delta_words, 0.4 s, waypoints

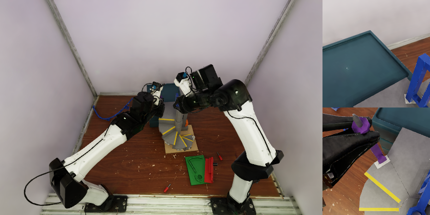R 74 479 418, -49 74 46, 81 20 55, 27. L -5 526 490, 41 32 85, 90 0 -43, 16. Camera 874, 0 77 64, 100 0 0

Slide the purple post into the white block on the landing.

R tipaway 0 close 1 L left 6 down 8 away 2 ccw 1 tipleft 1 close 16
